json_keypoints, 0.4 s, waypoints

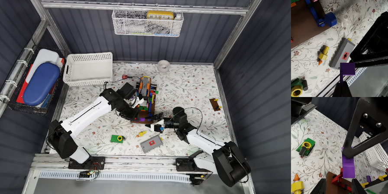R 200 -35 158, 11 97 -22, 82 3 58, 37. L 202 20 183, -15 -51 -84, -43 -73 52, 3. Camera -100 -15 981, 48 -1 -88, 2 -100 2
{"right": {"points": [186.2, -151.1, 183.4, 176.5, -35.6, 141.1, 222.9, -33.7, 173.9]}, "left": {"points": [220.2, 81.5, 283.9, 197.3, 11.3, 188.6, 207.2, 28.3, 176.5]}}

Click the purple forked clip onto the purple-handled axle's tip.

{"right": {"points": [192.9, -133.4, 192.0, 184.9, -17.1, 152.0, 230.1, -16.0, 186.1]}, "left": {"points": [220.0, 81.3, 283.5, 198.1, 12.5, 187.2, 206.7, 27.2, 176.8]}}
